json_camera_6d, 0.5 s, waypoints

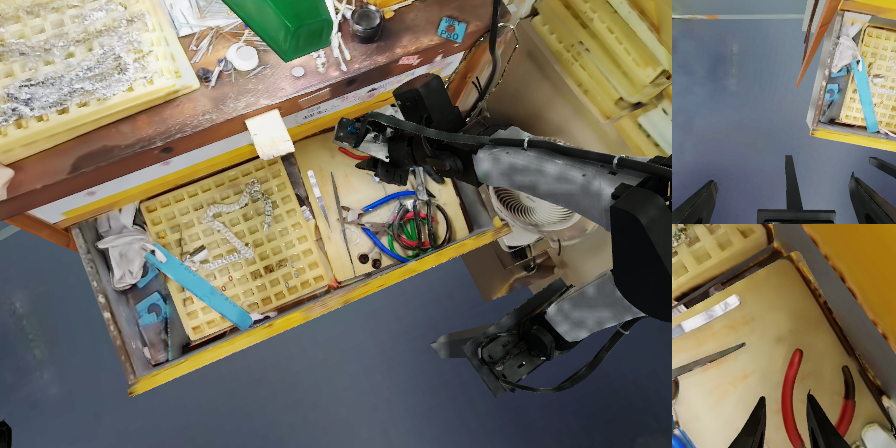R 48 -118 758, -60 -4 80, 20 -98 10, 28. L -360 225 400, -27 -10 96, 83 -53 18, 92. Camera 756, 1 -30 -95
{"right": {"position": [0.048, -0.118, 0.758], "rotation": [-0.778, -0.217, -0.590, 0.196, -0.975, 0.101], "gripper": 0.028}, "left": {"position": [-0.360, 0.225, 0.400], "rotation": [-0.485, -0.845, -0.225, 0.832, -0.525, 0.179], "gripper": 0.092}}

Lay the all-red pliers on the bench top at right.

{"right": {"position": [0.042, -0.119, 0.765], "rotation": [-0.778, -0.229, -0.585, 0.211, -0.972, 0.100], "gripper": 0.028}, "left": {"position": [-0.360, 0.225, 0.400], "rotation": [-0.485, -0.845, -0.226, 0.832, -0.525, 0.179], "gripper": 0.092}}
